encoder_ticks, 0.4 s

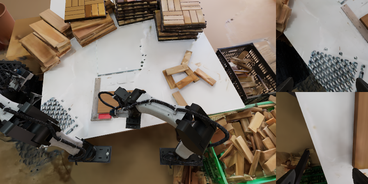R joints 54 93 65 -59 -3 -34, 163 14 94, -1 9 -100, 100 -2 -1, 84. L joints 63 99 100 -85 34 90, 230 480 246, 54 -17 -82, -45 -89 -11, 93. Camera -92 -32 871, 47 3 -88, 3 -100 -2
2663,3103,2788,1381,2009,1657,84,2767,3170,3184,1082,2434,3075,93

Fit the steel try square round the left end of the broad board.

2769,3330,2964,1380,2043,1692,84,2771,3193,3180,1023,2455,3085,94
